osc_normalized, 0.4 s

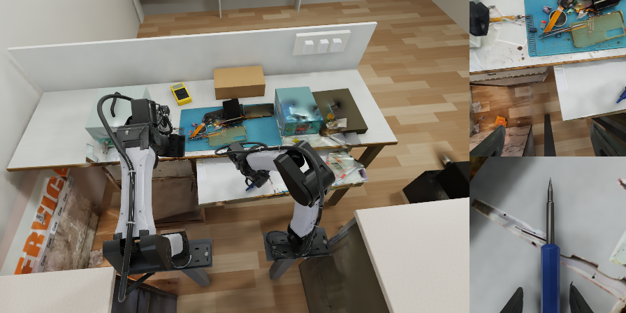R 280 -108 23, 28 -32 -91, -80 -59 -4, 41. L 278 196 276, 50 -10 -86, -14 -99 3, 79. Camera -192 17 910, 55 -3 -84, -9 -100 -2

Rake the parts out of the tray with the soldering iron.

[0.005, -0.001, 0.120, -0.001, 0.002, 0.000, 0.09, -0.038, -0.243, -0.186, -0.018, -0.036, -0.189, -0.52]
